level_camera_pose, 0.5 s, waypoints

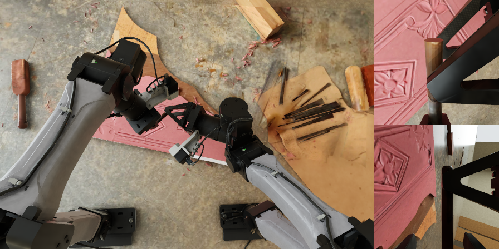R -4 555 151, -86 35 38, -34 -94 10, 47. L -57 554 123, 35 92 -15, 58 -34 -74, 10. Camera 702, 6 97 21, 100 -6 0
R499639288414535538466406510047 L486639281535592485558466426010

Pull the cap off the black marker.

R499637290415534541467406510046 L486639281535592485558466426000
